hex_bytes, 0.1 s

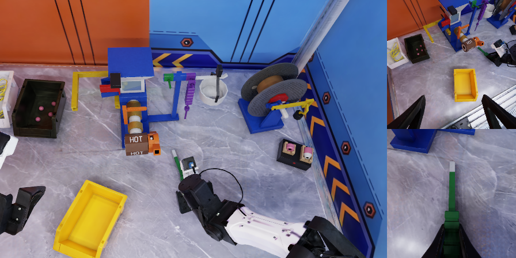R 92 822 293, -24 73 64, 93 -1 35, 20. L -234 507 170, 24 73 64, 94 0 -34, 86. Camera 847, 12 85 51, 99 -14 0

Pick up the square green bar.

7E97FE815800800800ED280080080080080080016C
